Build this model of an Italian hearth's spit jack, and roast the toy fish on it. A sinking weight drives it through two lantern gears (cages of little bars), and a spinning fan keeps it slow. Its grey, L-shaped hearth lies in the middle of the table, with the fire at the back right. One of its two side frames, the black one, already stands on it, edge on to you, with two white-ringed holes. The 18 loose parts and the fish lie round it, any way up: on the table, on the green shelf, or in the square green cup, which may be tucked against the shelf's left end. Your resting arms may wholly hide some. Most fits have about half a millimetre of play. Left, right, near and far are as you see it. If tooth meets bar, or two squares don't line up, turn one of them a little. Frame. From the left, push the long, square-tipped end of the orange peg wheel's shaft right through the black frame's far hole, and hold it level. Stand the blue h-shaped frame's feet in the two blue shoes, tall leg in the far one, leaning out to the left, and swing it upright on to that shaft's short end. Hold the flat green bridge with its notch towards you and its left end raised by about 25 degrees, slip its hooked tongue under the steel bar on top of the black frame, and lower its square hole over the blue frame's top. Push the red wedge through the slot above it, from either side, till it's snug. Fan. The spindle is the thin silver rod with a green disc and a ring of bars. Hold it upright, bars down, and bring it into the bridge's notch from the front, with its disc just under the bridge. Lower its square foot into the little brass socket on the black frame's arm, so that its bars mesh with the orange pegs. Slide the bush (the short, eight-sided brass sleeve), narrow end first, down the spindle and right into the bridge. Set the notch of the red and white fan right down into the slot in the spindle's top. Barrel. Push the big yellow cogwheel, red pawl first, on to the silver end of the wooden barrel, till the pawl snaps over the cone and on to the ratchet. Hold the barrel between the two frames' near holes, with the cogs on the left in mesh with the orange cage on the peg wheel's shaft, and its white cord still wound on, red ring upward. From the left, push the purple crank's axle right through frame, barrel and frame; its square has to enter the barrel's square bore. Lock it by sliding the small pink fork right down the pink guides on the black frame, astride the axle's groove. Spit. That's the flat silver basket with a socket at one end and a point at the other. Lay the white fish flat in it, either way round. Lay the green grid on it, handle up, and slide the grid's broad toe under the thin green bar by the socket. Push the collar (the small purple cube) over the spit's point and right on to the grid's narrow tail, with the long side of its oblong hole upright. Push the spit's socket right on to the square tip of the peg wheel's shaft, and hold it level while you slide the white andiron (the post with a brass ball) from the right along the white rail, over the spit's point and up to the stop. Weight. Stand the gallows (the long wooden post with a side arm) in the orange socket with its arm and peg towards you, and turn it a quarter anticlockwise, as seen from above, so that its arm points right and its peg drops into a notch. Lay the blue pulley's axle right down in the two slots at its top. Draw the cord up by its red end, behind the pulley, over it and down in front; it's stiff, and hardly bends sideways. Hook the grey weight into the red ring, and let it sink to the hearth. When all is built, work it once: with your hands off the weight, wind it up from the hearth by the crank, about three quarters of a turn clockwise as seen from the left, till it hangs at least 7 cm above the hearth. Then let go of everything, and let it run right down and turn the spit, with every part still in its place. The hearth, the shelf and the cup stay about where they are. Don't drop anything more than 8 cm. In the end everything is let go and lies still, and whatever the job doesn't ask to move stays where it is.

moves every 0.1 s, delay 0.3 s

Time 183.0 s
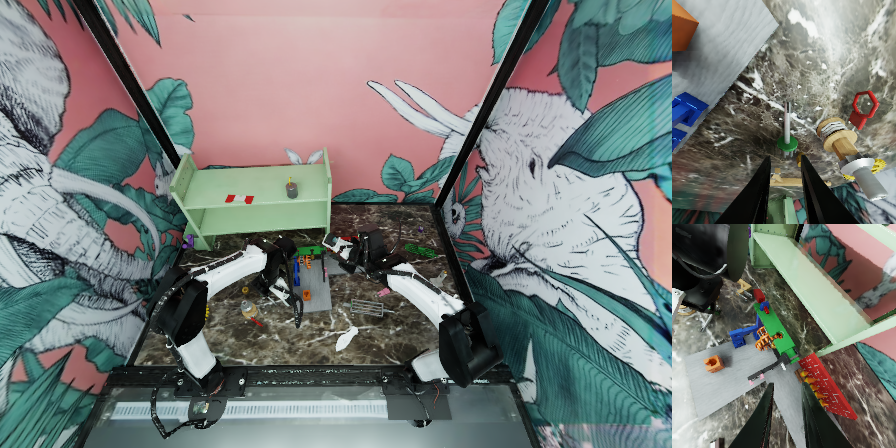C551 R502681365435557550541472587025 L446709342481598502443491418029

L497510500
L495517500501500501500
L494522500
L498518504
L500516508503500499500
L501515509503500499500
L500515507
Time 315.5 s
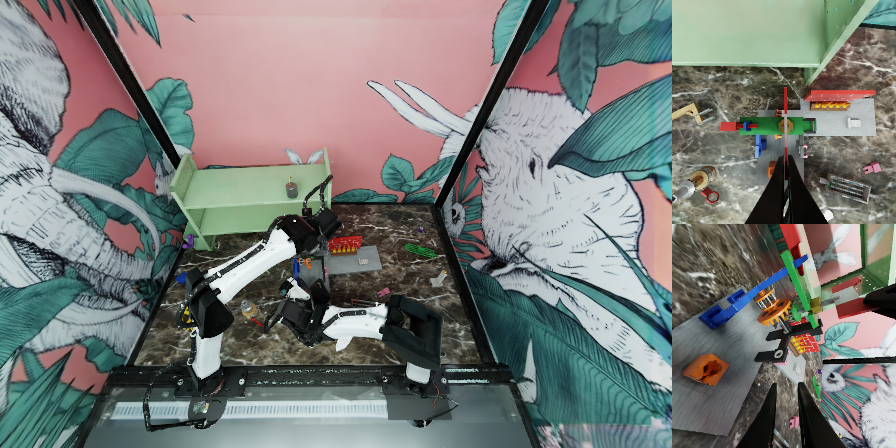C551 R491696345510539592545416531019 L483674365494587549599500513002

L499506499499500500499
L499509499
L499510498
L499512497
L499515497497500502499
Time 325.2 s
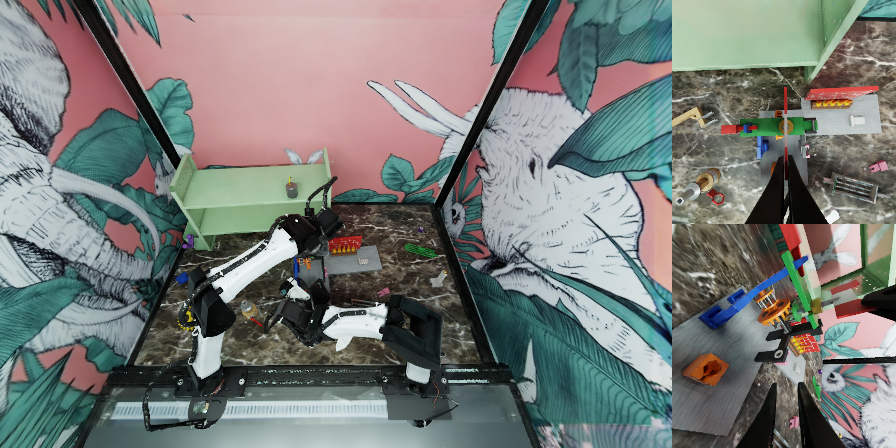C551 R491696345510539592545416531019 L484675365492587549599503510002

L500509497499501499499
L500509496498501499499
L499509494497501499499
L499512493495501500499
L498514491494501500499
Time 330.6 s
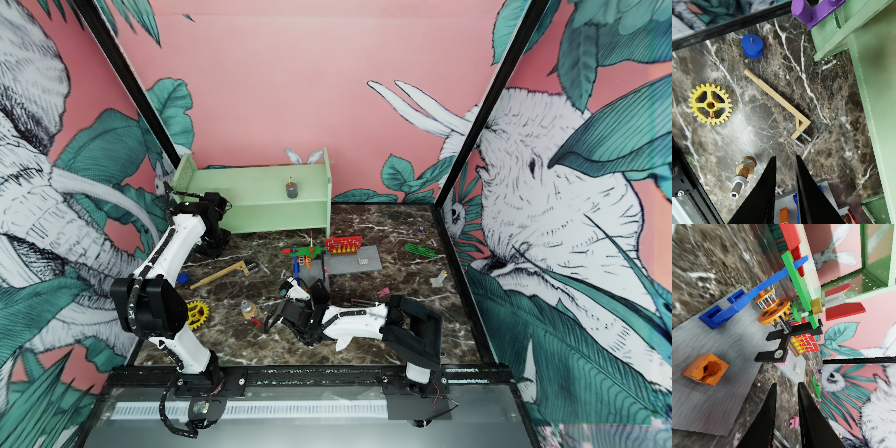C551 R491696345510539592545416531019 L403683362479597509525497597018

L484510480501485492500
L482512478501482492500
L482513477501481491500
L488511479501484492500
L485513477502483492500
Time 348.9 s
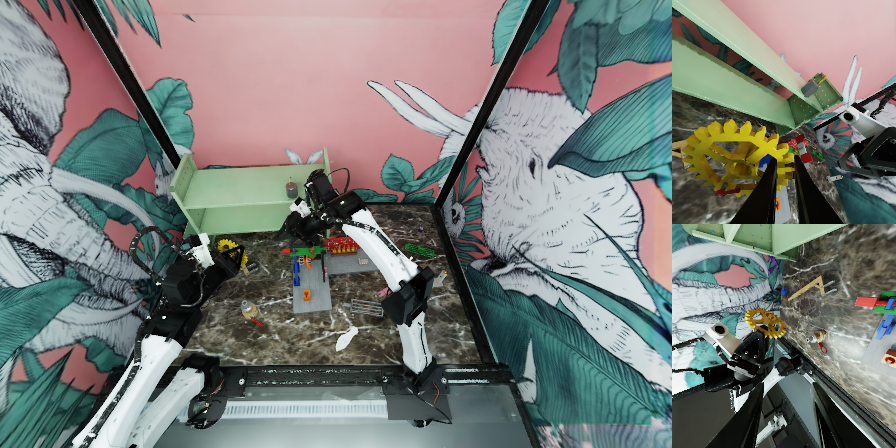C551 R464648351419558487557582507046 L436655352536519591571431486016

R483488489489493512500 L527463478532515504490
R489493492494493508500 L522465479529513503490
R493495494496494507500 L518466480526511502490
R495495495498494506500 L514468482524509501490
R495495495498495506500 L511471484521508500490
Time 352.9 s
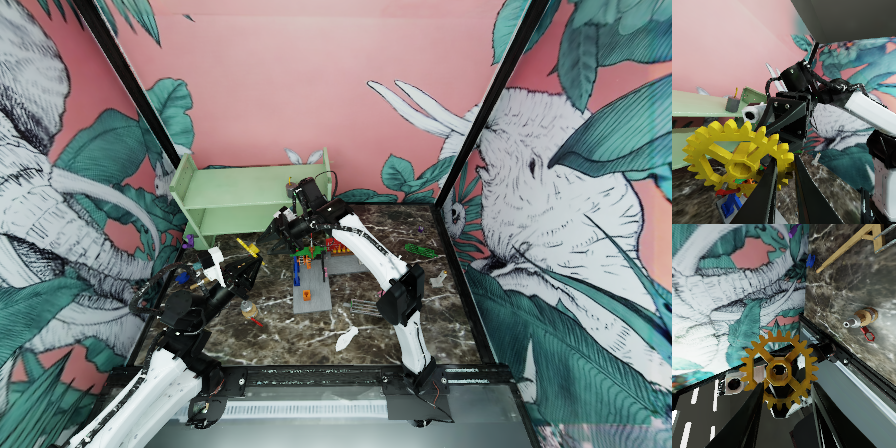C551 R452645344413540471544589491046 L454641336565478573564464432016

R489496501502501502500
R489498500
R488500501
R490500503
R492500504
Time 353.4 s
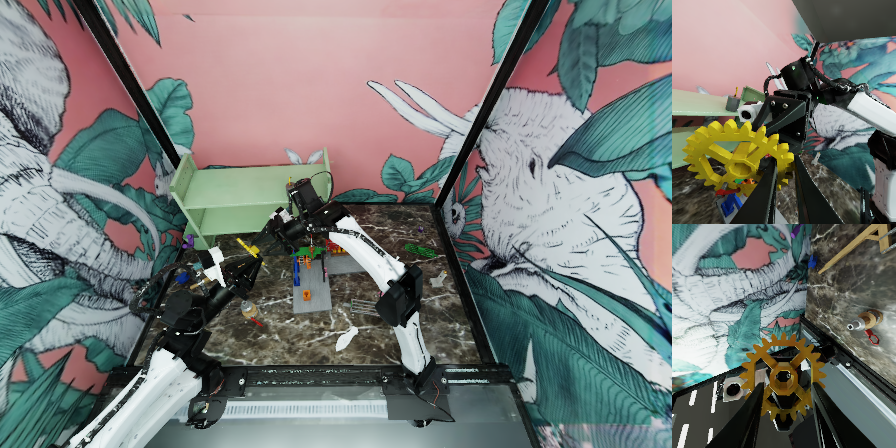C551 R450645343413540471544590492046 L454641336565478573564463432016

R493500505
R494501505
R494501505
R494501505
R495501504
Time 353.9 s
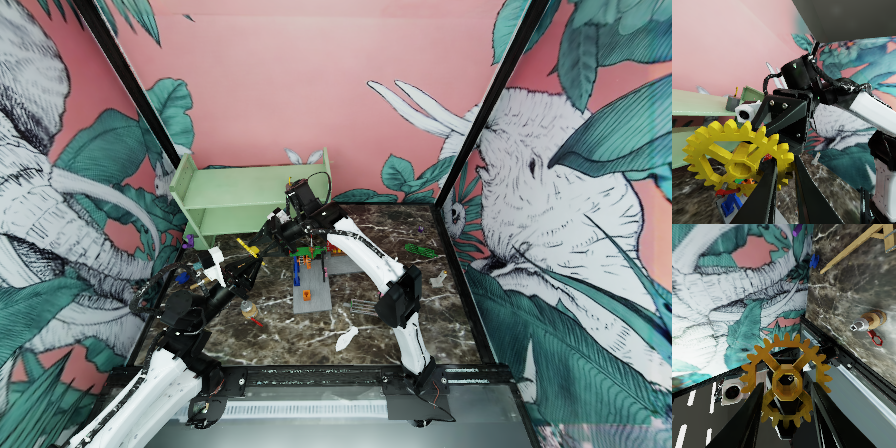C551 R448645342413540472544590493046 L454641336565478573564463432016

R496501503
R498499502
R499497501
R500497500
R500498500
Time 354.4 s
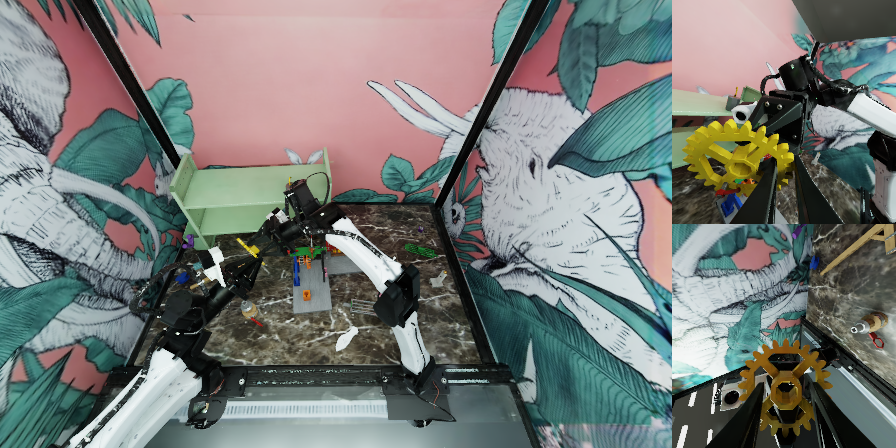C551 R447646343413540472543590492046 L454641336565478573564463432016

hold
hold
R500499500500500500460
R500499500500500500460
R500499499500500500473
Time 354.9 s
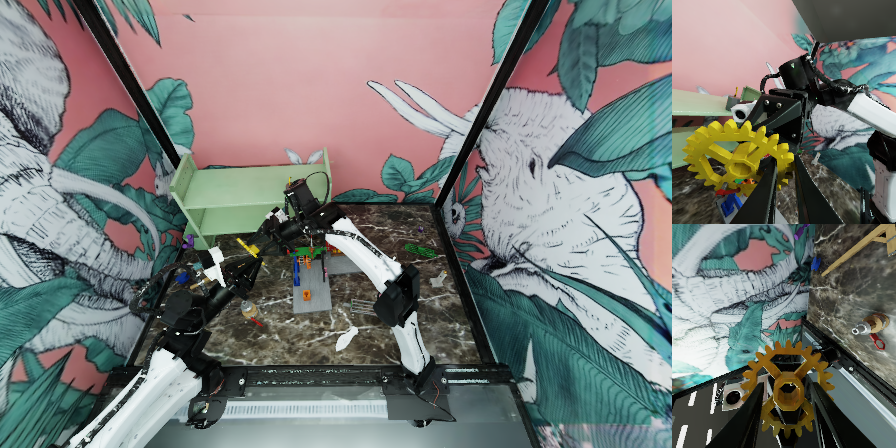C551 R447645344412539473543590493046 L454641336565478573564463432016

R500499499500500500473
R500499500500500500473
hold
hold
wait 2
L500500500499500501514
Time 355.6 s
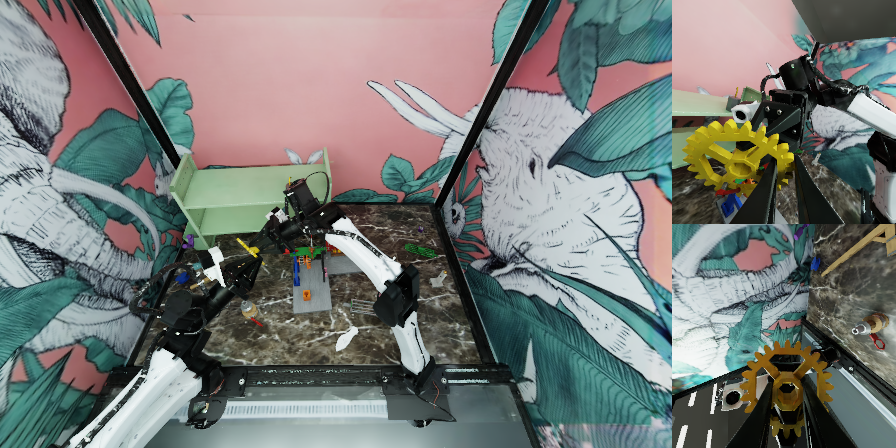C551 R447645344412539473543590493028 L454641336565478573564463432016

L500500500499500501510
L500501500499500501508
hold
L500498499
L500498499
L494496493502499499500
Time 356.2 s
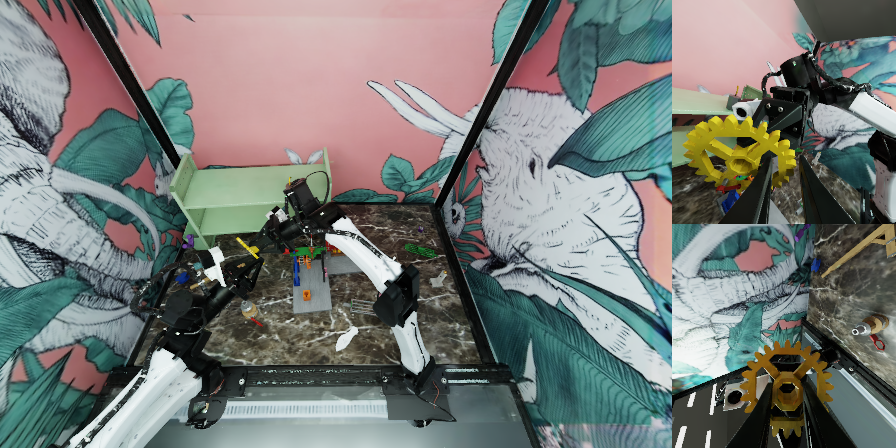C551 R447645344412539473543590493028 L454641336565479573564463432026

L489493488504499499500
L486496485503499499500
L487502485
L491509489
L496516495496502501500
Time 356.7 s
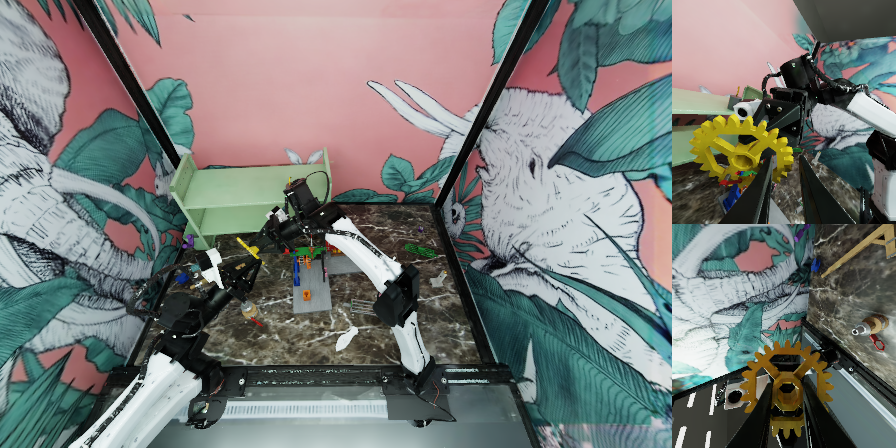C551 R447645344412540473543590493028 L452640334564477573564464432026

L497515497496502501500
L497513496497502500500
L496511494497502500500
L496510494
L496509494
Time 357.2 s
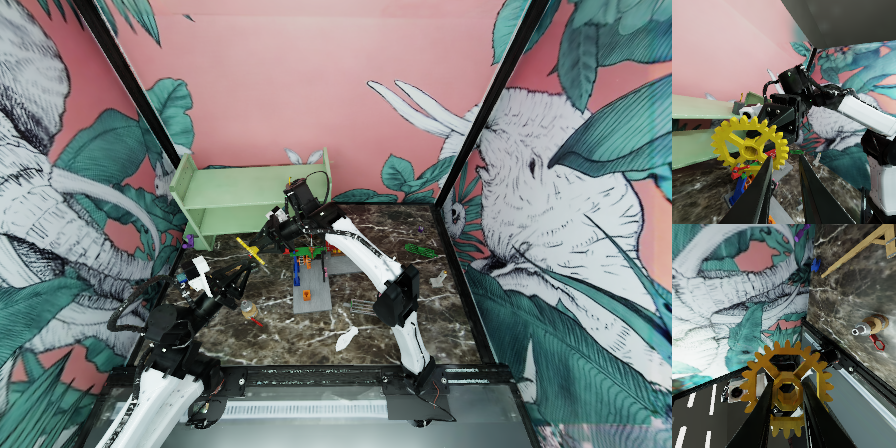C551 R447645344412539473543590493028 L448639330563475573565466432026

L498510496498502500500
L499510498
L501509500
L501507500
L501506500
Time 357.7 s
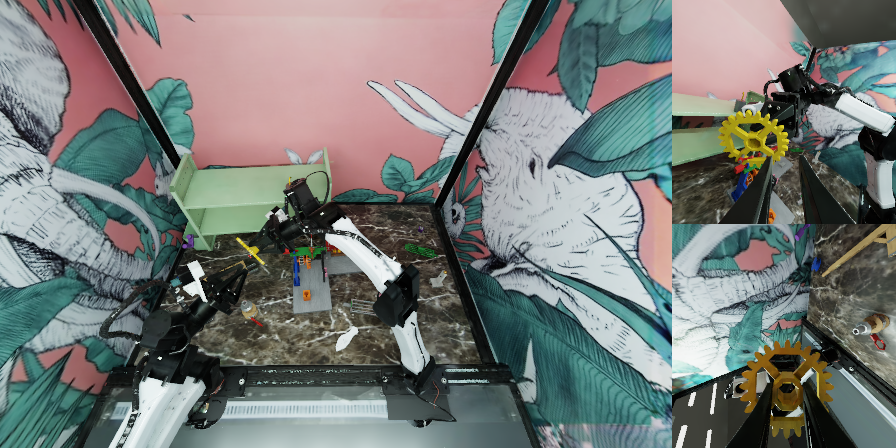C551 R447645344412539473542590493028 L446641327564476573565466432026

L500505501
L500504501
hold
hold
L500498500
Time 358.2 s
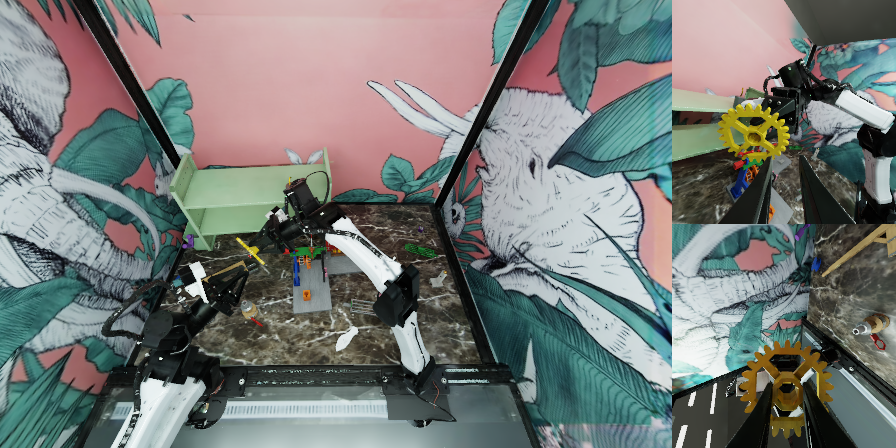C551 R447645344412539473542590493028 L446642327565477573564465432026

L499498500
L500498500
hold
hold
hold
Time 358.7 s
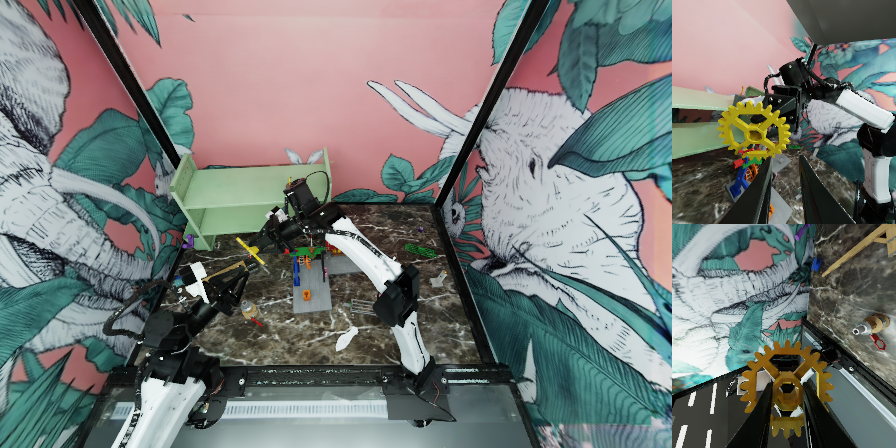C551 R447645344412539473542590493028 L446643327565477573564464432026

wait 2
L491504508495494502500
L482507517490488504500
L474511522485483506500
L470511523483481507500
L469514520482481507500
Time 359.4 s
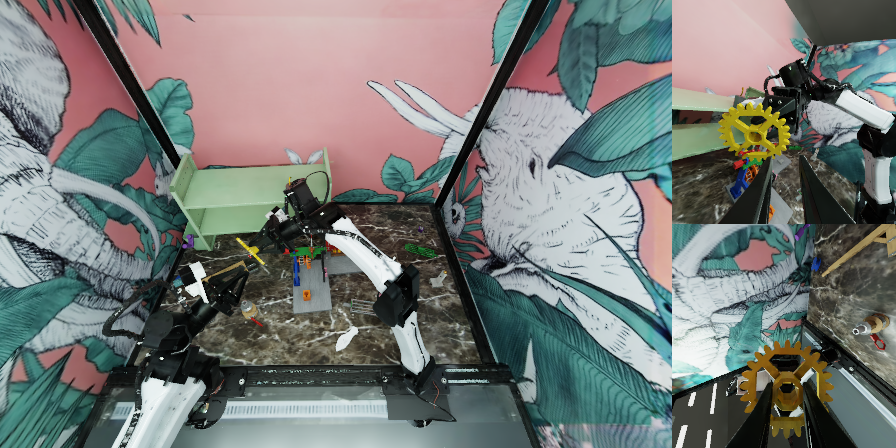C551 R447645344412539473543590493028 L445643328564478574565464433026

L468518517481481508500
L466521513480481508500
L465521509480481508500
R495508498507499499490 L465522505479482508500
R490517497514497498490 L466522501478483508500
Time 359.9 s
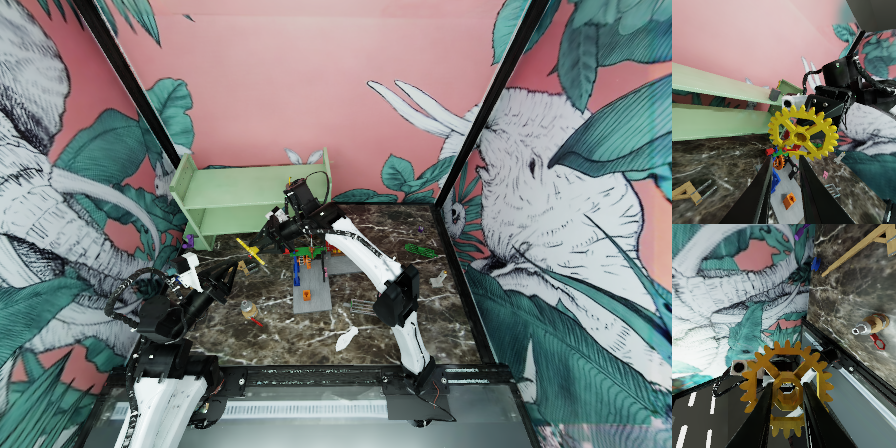C551 R447645344412539473543590493028 L434646336546497589580458457026

R486523497521495497490 L466523496478484508500
R484524499526494496490 L467523492478484507500
R486526502528494495490 L468523487477485507500
R488525504529494495490 L470522483476486506500
R490519504530493495490 L470522479476486506500
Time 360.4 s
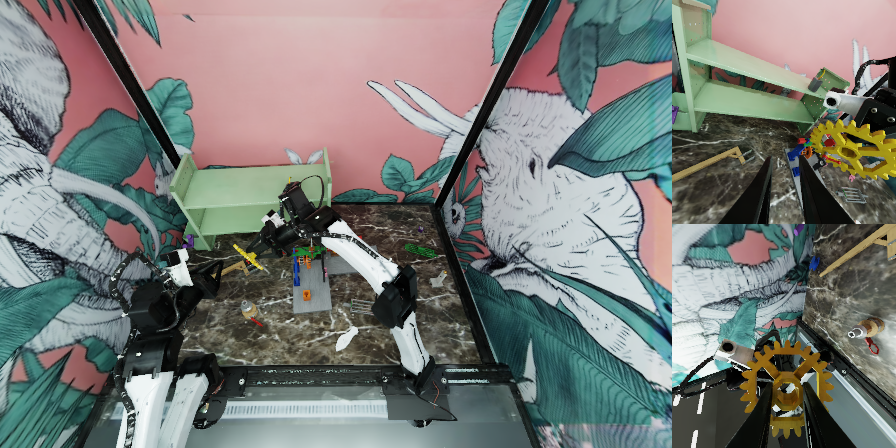C551 R444649341414543472544590503028 L421653338523522595590458487026

R491515503530492496490 L473523475475487505500
R492514503530491495490 L476523470474488504500
R493517502529491494490 L478521467474488504500
R494517502528491494490 L481520463474489503500
R495517502528490493490 L484519459473489502500
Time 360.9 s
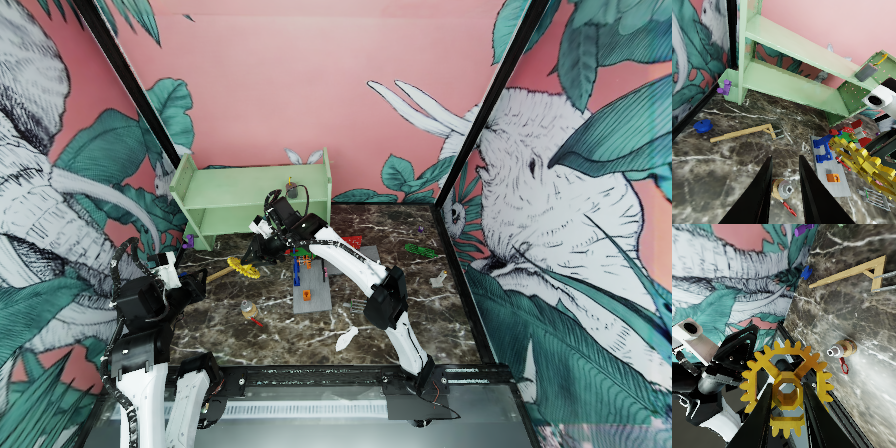C551 R439659339420555478547582533028 L409659333503547588592464516026

R496516502528489493490 L487518455472490501500
R496516503527489493490 L490516453472491499500
R497516502527488493490 L495514463478494499500
R497515502526488493490 L501511474485498499500
R497514502526487493490 L505509483490501499500
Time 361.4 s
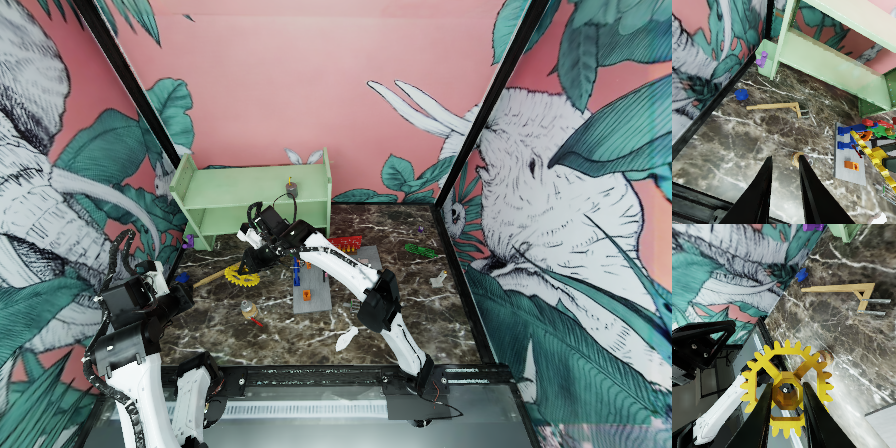C551 R436667336427566484545565561028 L401663322489569571588474539026

R497513502526486492490 L505505488494501499500
R497513501526486492490 L504502491495501500500
R498514500525486491490 L503501492496501500500
R499516500524486491490 L502500494
R498517500524485491490 L501500496
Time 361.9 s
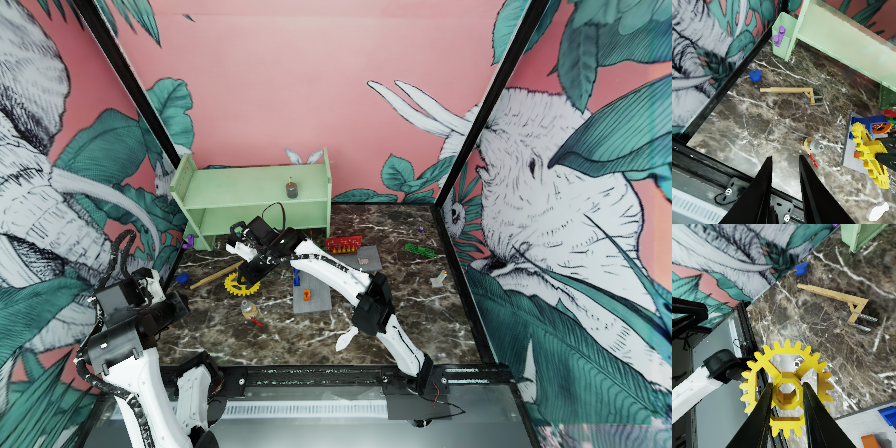C551 R434674334435575491537542583028 L399666316486578561586478547026

R497519500523485491490 L501501498
R497520499523485491490
R498514502518489493490
R498514503514492494490
R499515504511495495490
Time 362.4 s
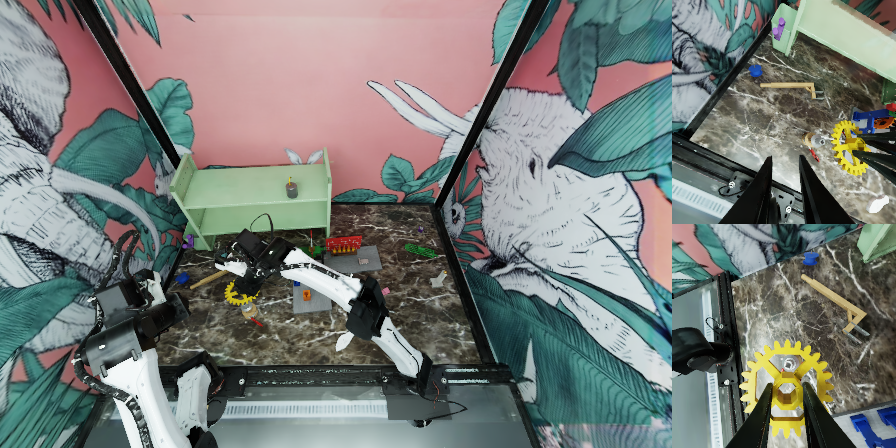C551 R433682331443582498522518596028 L400666314487580559586480546026

R498517504509497496490
R497515503508497496490
R495512503508498498490
R494508504508498499490
R495508504507499499490
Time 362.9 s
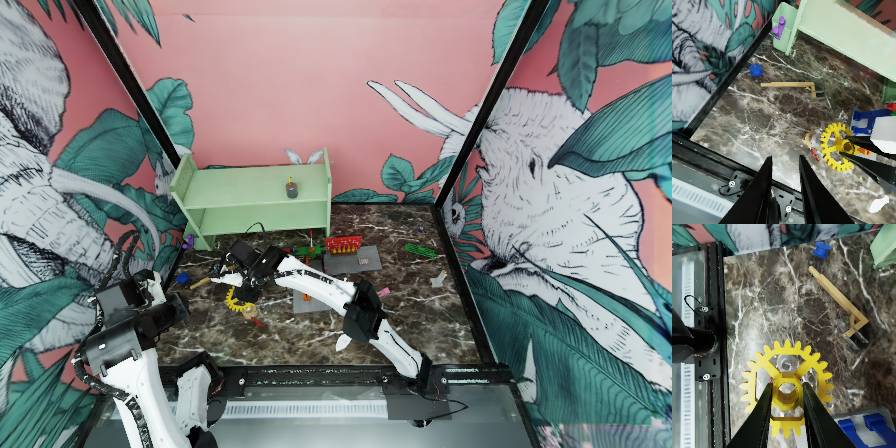C551 R432687329449586501512505599028 L400666314487580558586480546026

R495507504507499499490
R496509504506499499490
R497508505505500499490
R498506506505500499490
R498503507504501499490
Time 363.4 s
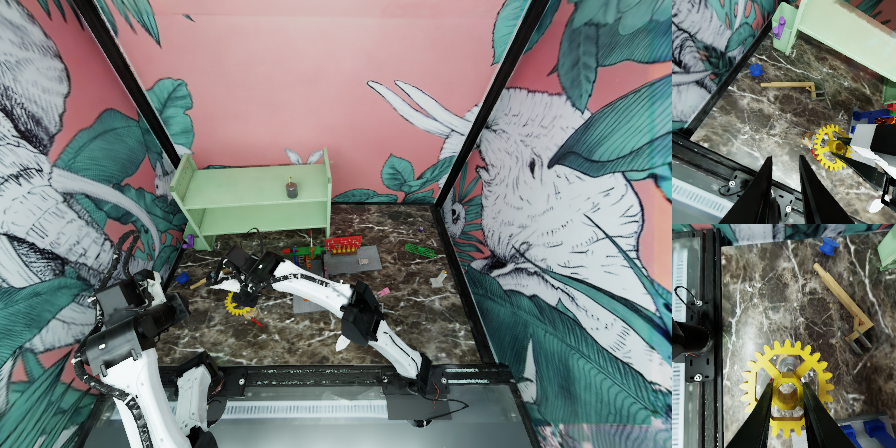C551 R431690327450586503508501600028 L400666314487580558586480546026

R498502507504501499490
R499502506504501499490
R499500506504501500490
R498497505504501501490
R498497504
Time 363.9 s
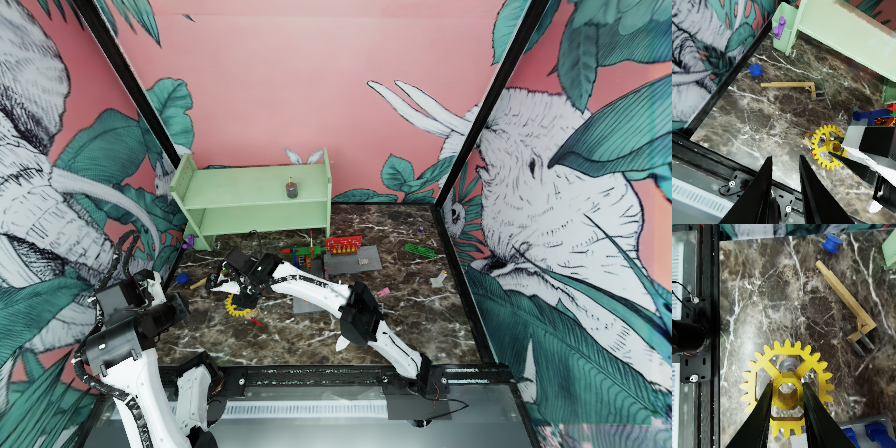C551 R431692327451587503507500600028 L400666314487580558586480546026

R499497502
R500498501
hold
hold
R501498499
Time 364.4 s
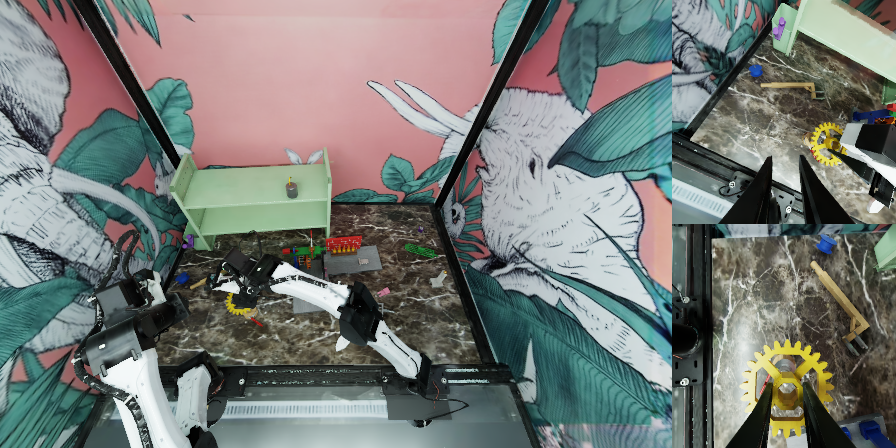C551 R430692329451587507508496600028 L400666314487580559586480546026

R501497499
R500496499
R500496499
R500496499
R500496499
R500496499
R501497500
R501496500
R501497500
R501497500
R500497500
R501497500
R501501501
R501504501499500500490
R500506502
R498508502498500501490
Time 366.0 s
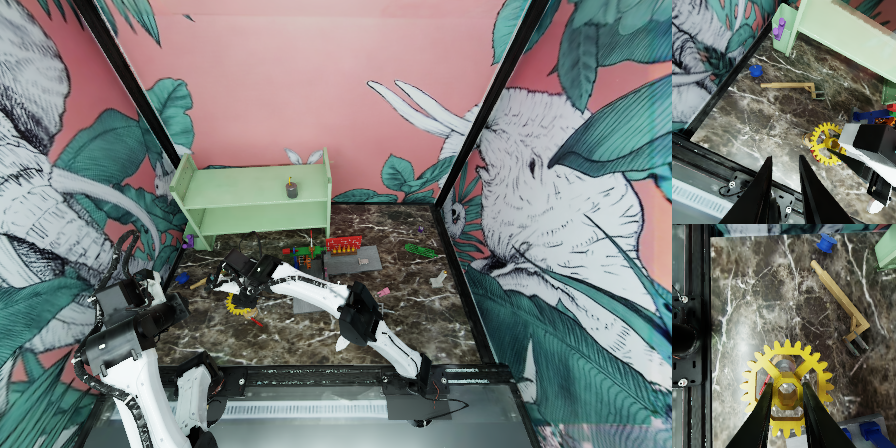C551 R430693329451587507508496600028 L400666314487580559586480546026

R498511501
R498512501
R497509501
R497503501
R496500502500500503490
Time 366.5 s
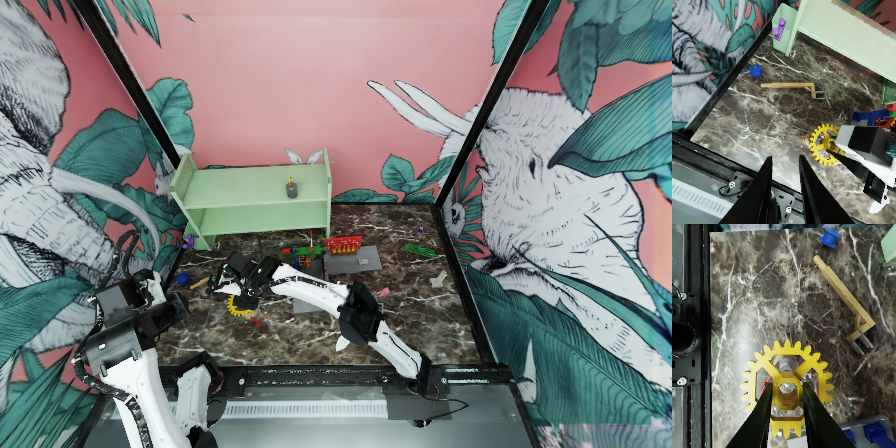C551 R431696328452587506508497600028 L400666314487580559586480546026

R497499502
R498499501
R497498501
R498499501
R499499501
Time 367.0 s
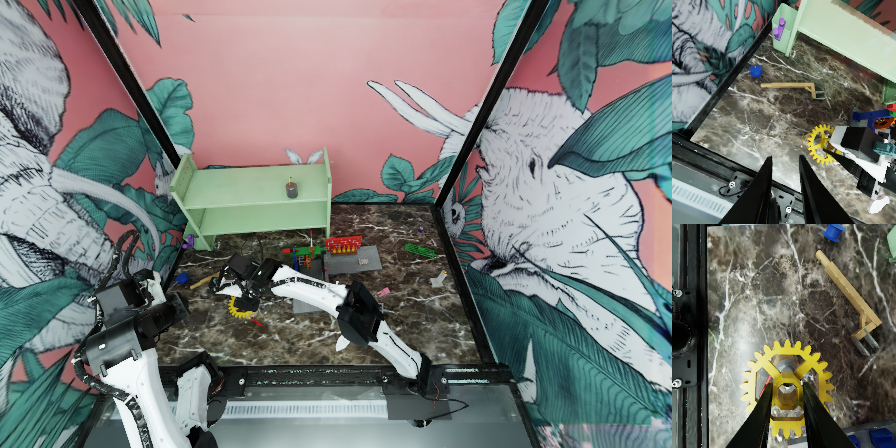C551 R431698328451587506507498600028 L400666314487580559586480546026

hold
hold
hold
hold
hold
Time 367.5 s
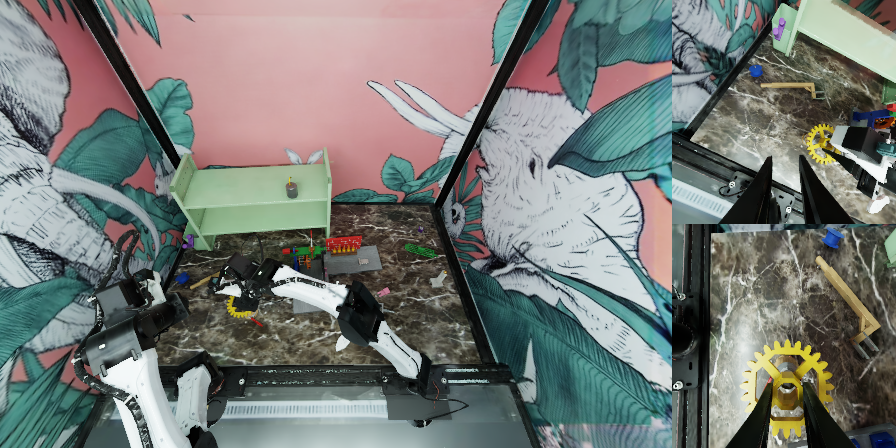C551 R430697328450586505507498600028 L400666314487580559586480546026

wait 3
R500501500499501500507
R501503501
R501504501
R501504501
R499503501
R499502501
R499501501
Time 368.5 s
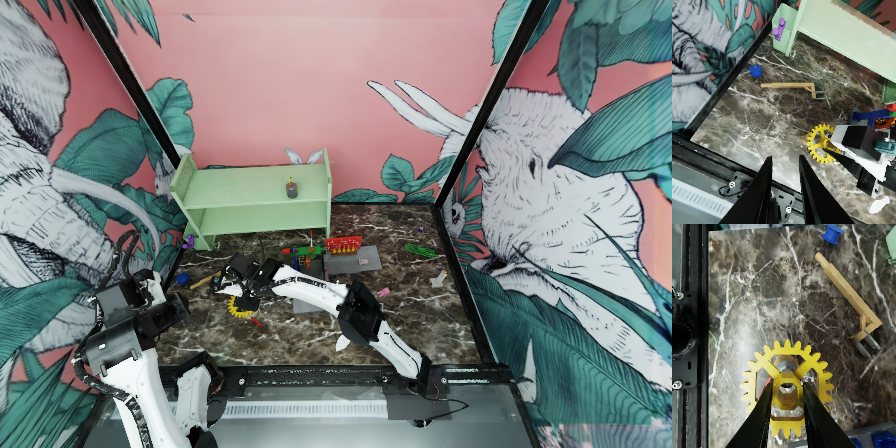C551 R431698329450587505508499600028 L400666314487580559586480546025

hold
hold
hold
hold
hold
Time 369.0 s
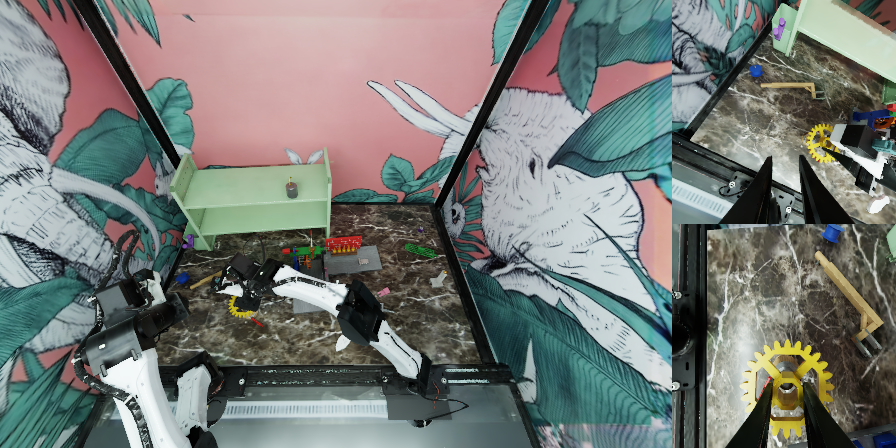C551 R430699329450586505508499600028 L400666314487580559586480546025

R500502500
R500503500
R500506500500500499500
R501508500
R501507500
R502509500500500498500
R501508500
R501507501
R502510500500500498500
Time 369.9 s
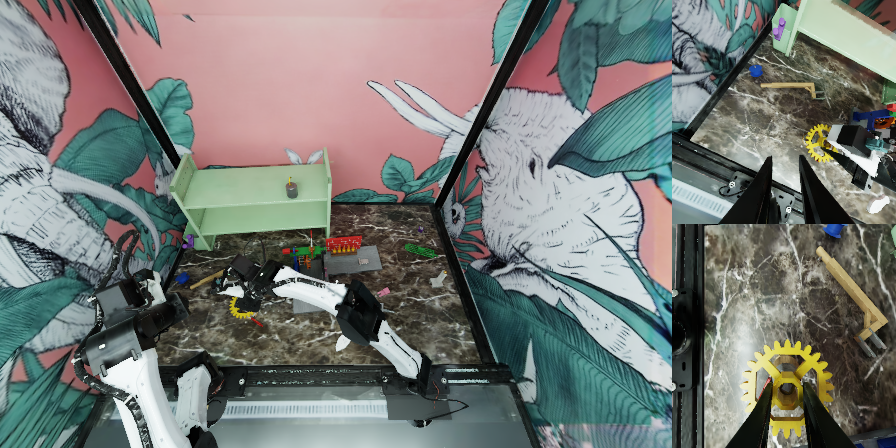C551 R431701329451587505508499600028 L400666314487580559586480546025

R502511500
R502510500
R503512500500500497500
R504514499500500496500
R504514499499500496500
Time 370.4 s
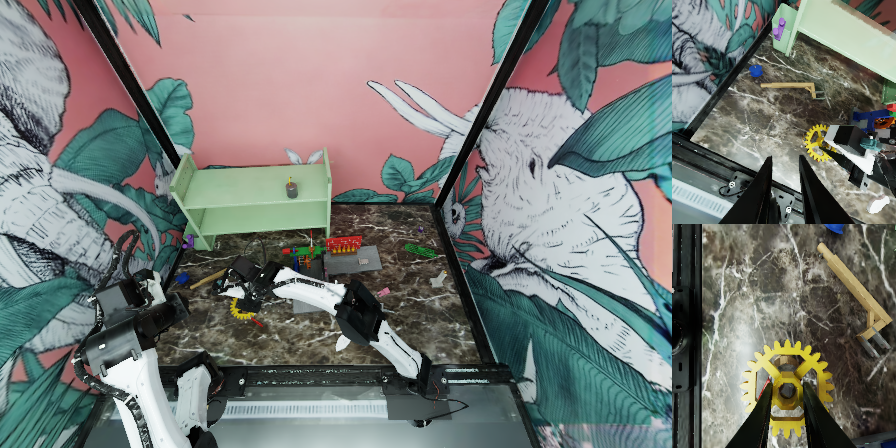C551 R431702329450587505508499600028 L400666314487580559586480546025

R505516499499500495500
R506519499499500495500
R506519499499500495500
R508522498499500494500
R509522498498500493500
R510522497498500492500
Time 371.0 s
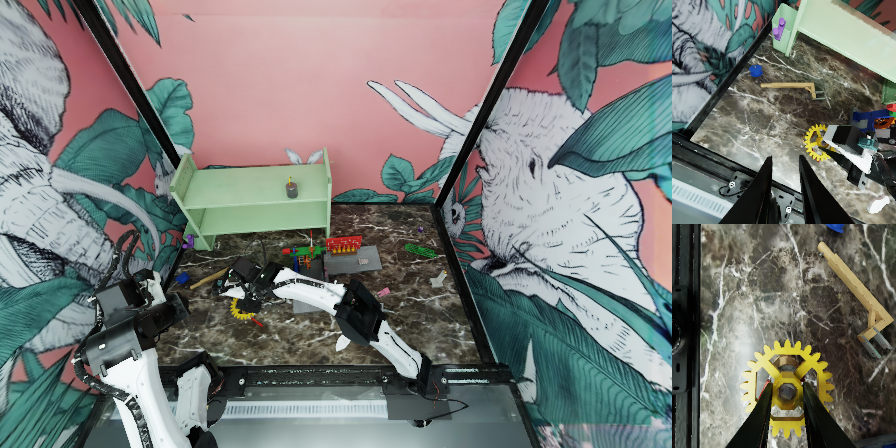C551 R431703329450586505508499600028 L400666314487580559586480546025

R511523497498500491500
R513526496498500490500
R514527496497500490500
R515530496497500489500
R517532495497500488500
R518534495496500487500
R519537494496501486500
R521539494496501485500
R522540493496501485500
R523543493495501484500
R525545492495501483500
R526547492495501482500
R526547492495501482500
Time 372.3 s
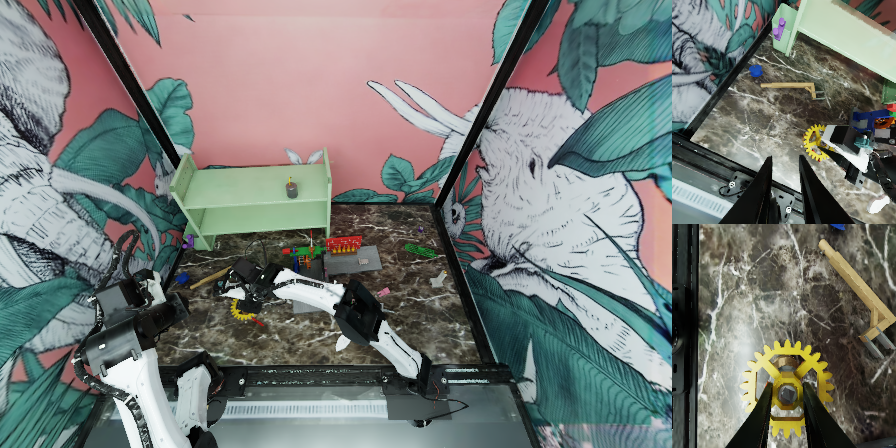C551 R430704329450586505508499600028 L400666314487580559586480546025

R526546492495501482500
R525544492495501483500
R523541492495500484500
R522539493495500485500
R521537493496500486500
R519535494496500487500
R518533494496500487500
R517531494497500488500
R516528495497500489500
R515527495497500489500
R513524496497500490500
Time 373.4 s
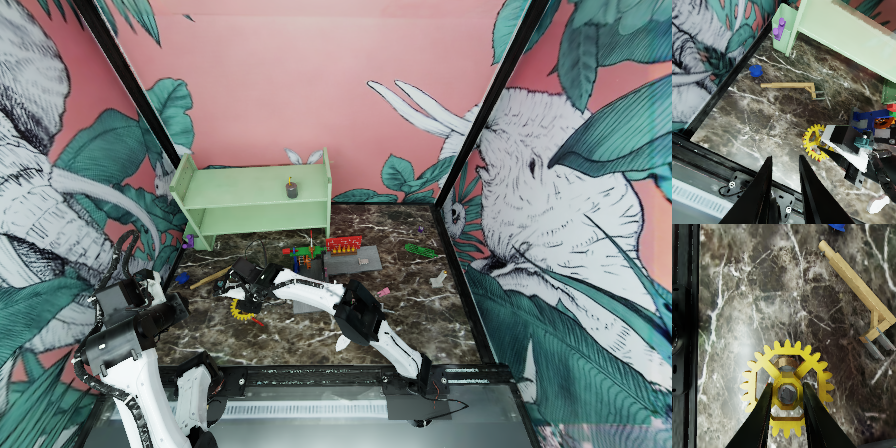C551 R430704329450586505508499600028 L400666314487580559586480546025

R512521496498500491500
R511520497498500492500
R510517497498500493500
R508515498499500494500
R507513498499500494500
R506511498499500495500
R504508499500500496500
R503507499500500497500
R502504500
R501502500500500499500
R500500501
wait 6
R499502501
R499503500
R499504501
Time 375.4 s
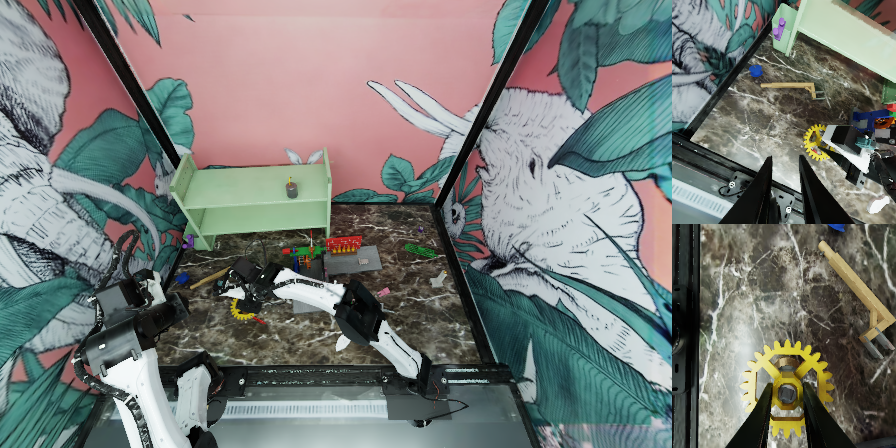C551 R431704329450586505508499600028 L400666314487580559586480546025

R499505500
R499505500
R499505500501500500514 L493500514503500500500
R499505500501500500512 L486500527505501501500
R499505500501500500507 L481500538507502501500
R501497500 L477502543508502502500
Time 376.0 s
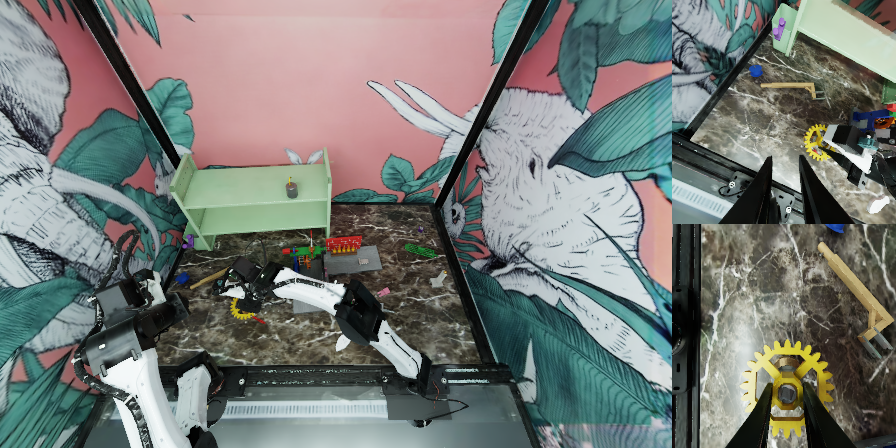C551 R431703329450586505508499600030 L400666314487580559586480546025

R504489500501500501500 L476501545510502503500
R505482500502500502500 L476499544511502504500
R510475498 L476498545513503505500
R515468497501500501500 L474498545514503506500
R520463496 L475499544515504507500
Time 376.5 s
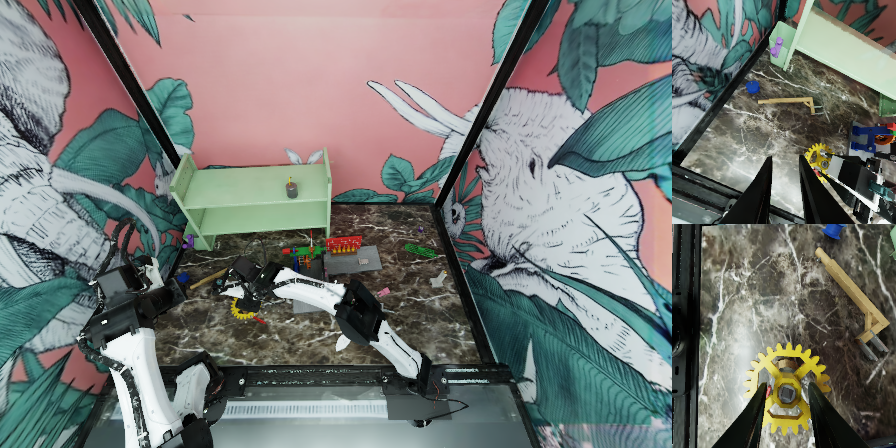C551 R430702329449586506508498600040 L393667327488576564587477544025

R527459503501502500500 L475498543516505508505
R534459510501504500500 L475498543518505509505
R538462514501506499500 L475496542519505509500
R540470520501509499500 L477497538520506510500
R539476524501510499500 L478497535520506511500
